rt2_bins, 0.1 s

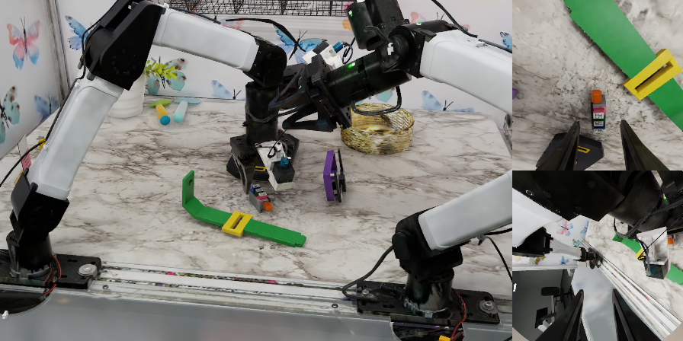R 122 -78 252, 8 87 -49, 29 -49 -82, 38. L 246 -29 53, 0 0 -100, -49 87 0, 50. Camera -722 -154 617, 87 12 -48, 14 -99 0

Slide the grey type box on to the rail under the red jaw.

0 128 128 128 128 128 128 150 128 128 125 128 128 128 117
